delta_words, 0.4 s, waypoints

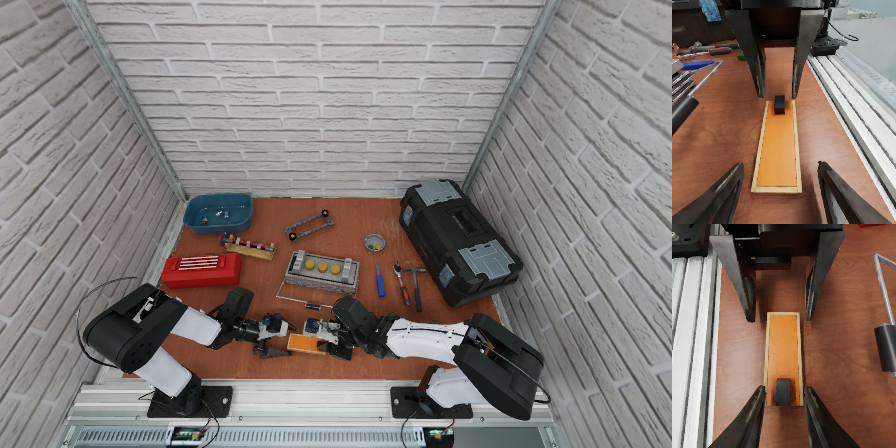R -33 837 264, -66 74 11, 14 -3 99, 37. L -126 855 273, 90 44 -10, -13 6 -99, 62. Camera 886, 0 77 64, 100 -1 0

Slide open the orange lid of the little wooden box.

R right 1 down 15 near 1 tipnear 2 tipright 2 close 1 L right 1 down 13 away 3 tipnear 3 tipleft 2 open 1
